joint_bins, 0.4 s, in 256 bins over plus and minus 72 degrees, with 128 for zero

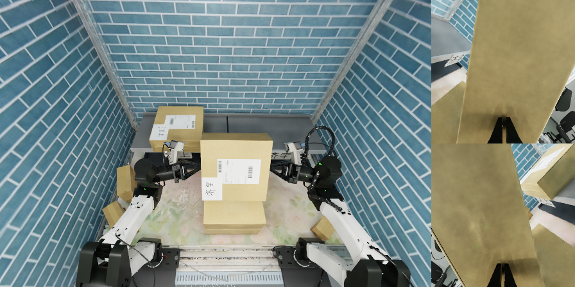R joints -1 58 38 23 -78 48, 247 -144 325, 22 97 1, 69 -15 -71, 3. L joints -5 64 35 45 75 -59, 249 120 323, 17 -98 7, -70 -7 71, 3. Camera -103 70 881, 64 -2 -77, -1 -100 2

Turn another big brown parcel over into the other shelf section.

115 128 134 98 118 130 9 115 132 134 119 115 113 10
